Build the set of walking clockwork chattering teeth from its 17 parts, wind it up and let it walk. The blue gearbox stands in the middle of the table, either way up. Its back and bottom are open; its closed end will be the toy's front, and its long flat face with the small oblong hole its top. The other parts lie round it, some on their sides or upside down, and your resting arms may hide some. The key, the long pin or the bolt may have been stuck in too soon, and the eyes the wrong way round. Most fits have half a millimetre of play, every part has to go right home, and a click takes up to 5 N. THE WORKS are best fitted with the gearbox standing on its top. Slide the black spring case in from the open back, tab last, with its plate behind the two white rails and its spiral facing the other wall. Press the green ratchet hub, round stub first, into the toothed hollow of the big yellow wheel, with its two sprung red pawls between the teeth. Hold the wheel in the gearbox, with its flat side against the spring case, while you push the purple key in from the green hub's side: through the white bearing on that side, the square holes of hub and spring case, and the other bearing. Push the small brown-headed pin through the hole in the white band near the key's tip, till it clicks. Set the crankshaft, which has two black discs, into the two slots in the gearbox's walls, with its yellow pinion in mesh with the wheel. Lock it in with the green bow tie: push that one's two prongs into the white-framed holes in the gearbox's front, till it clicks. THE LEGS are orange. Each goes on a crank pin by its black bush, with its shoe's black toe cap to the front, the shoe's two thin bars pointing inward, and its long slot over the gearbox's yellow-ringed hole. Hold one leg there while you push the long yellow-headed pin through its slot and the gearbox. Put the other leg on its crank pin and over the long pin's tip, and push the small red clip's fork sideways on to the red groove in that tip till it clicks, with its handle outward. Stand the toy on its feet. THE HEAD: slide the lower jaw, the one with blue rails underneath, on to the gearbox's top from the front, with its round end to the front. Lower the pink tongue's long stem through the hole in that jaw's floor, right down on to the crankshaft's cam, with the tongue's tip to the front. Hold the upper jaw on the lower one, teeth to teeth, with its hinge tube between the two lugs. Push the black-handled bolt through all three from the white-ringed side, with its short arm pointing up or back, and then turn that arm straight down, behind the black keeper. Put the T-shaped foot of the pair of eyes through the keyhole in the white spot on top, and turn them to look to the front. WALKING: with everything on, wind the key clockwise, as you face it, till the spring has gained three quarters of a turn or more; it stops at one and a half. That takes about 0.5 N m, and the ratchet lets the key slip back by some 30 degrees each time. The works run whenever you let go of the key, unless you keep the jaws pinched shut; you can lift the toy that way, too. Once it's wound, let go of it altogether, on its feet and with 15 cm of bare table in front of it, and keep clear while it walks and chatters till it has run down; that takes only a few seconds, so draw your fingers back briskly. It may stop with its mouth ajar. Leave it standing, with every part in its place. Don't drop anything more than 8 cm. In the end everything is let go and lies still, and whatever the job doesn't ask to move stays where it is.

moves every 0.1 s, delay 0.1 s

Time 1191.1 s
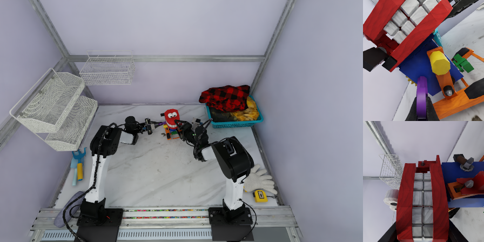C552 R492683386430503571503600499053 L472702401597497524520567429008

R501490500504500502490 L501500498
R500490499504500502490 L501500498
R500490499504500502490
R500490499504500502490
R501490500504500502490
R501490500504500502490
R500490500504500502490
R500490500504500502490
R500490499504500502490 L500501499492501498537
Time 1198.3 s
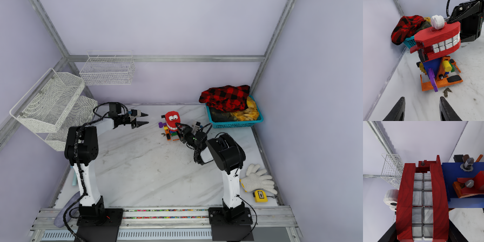C552 R493689386430496571499600504053 L452689399595522522514533407043

R500511500495500498490
R501510501495501498490
R501510501496501499490
R500510500496500499490
R501510501496500499490
R501510501496500499490
R500510500496500499490
R500509500496500499490
R500509500496500499490
R500509500496500499490
R500509500496500499490
R500509500496500499490
R500509500496500499490
R500509500496500499490
R500500500500500500490
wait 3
R511499489498500498540
R521498479497500497540
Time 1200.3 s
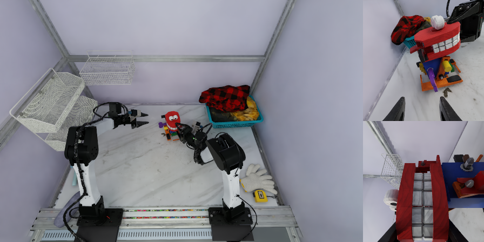C552 R493690386430497571499600503056 L452689399595522522514533407043

R520496480498500497533
R522463480502500494500
R524446478501500490500
R527428474499500486500
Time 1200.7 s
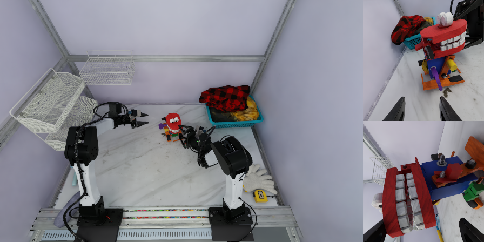C552 R499693380430511570502599487091 L452689399595522522514533407043

R525416475499498484500
R518427478498497483500
R515442481496496483500
R509469486498496486500
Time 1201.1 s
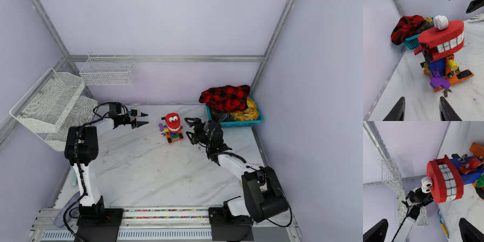C552 R507670373433524570511597478091 L452689399595522522514533407043

R505485490502496490500
R501486495508496493500
R499475500514496496500
R498466504518497498500
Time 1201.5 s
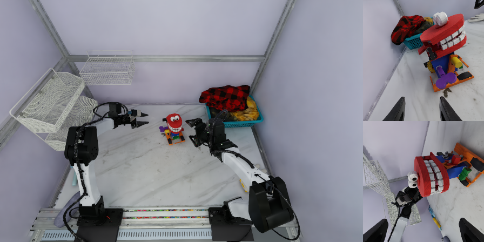C552 R509673369435542563521590462091 L452689399595522522514533407043

R497461506520497499500
R497460506520497500500
R498463507518498501500
R498469507515499502500
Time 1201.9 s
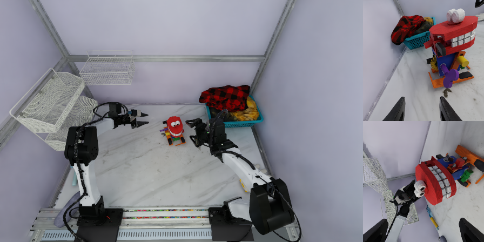C552 R510670368435540564524591467092 L452689399595522522514533407043

R497479506511499502500
R498487505507499502500
R499492503504500502500
R499496502
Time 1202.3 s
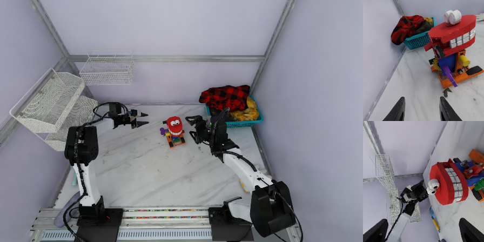C552 R509665370433533567523595477092 L452689399595522522514533407043

hold
hold
R501503500
R500504500
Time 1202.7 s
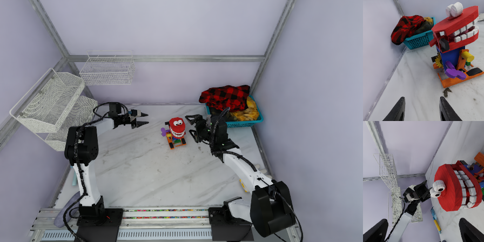C552 R509663370433530568523595480092 L452689399595522522514533407043

R500504499
R500504499
R501504500
R501504500
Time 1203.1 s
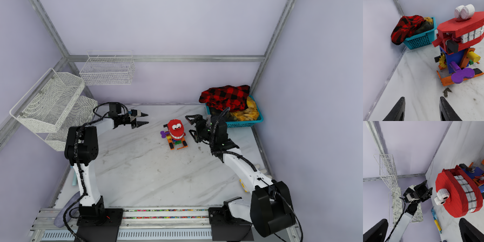C552 R509663370433530568522595479092 L452689399595522522514533407043

R500504500
R500504499
R500503499
R500504500
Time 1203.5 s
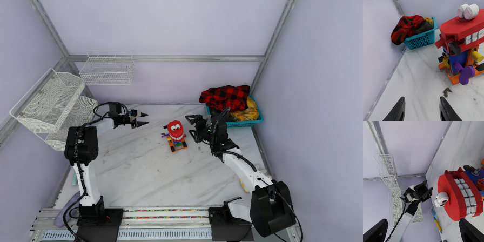C552 R509663370433530568522595479092 L452689399595522522514533407043

R500503500
R500503500
R500503500
R500503500
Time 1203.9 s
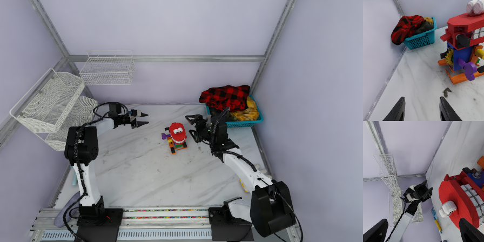C552 R509663370433530568522595479092 L452689399595522522514533407043

R500503500
R501503500
R501503500
R500503499
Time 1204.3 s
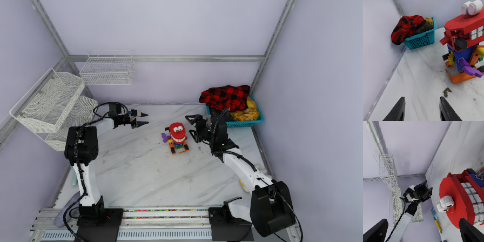C552 R509663370433530568522595479092 L452689399595522522514533407043

R500502499
R500502499
R501502500
R500502499
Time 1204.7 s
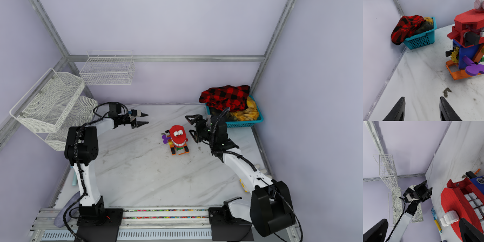C552 R509663370433530568522595479092 L452689399595522522514533407043

R500502499
hold
hold
hold
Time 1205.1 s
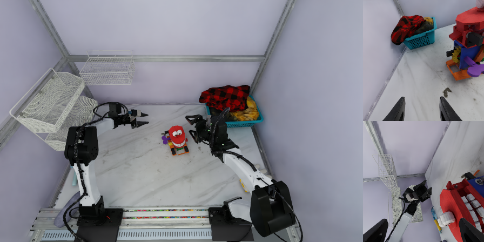C552 R509664370433531568522595478092 L452689399595522522514533407043

hold
hold
hold
hold
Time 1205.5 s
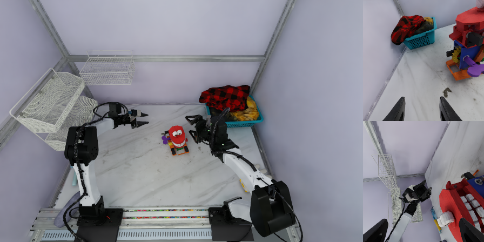C552 R509664370433531568522595478092 L452689399595522522514533407043

hold
hold
hold
hold
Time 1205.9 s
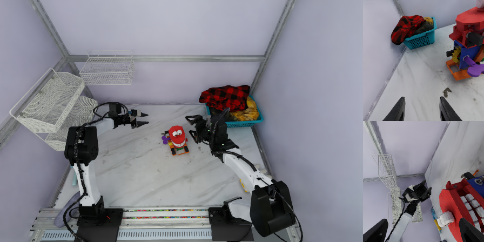C552 R509664370433531568522595478092 L452689399595522522514533407043

hold
hold
hold
hold
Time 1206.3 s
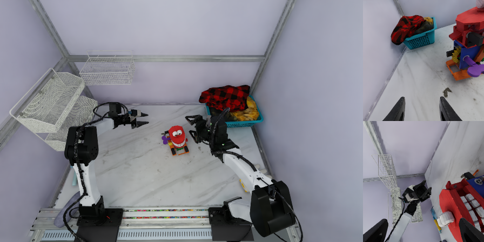C552 R509664370433531568522595478092 L452689399595522522514533407043

hold
hold
hold
hold
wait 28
done
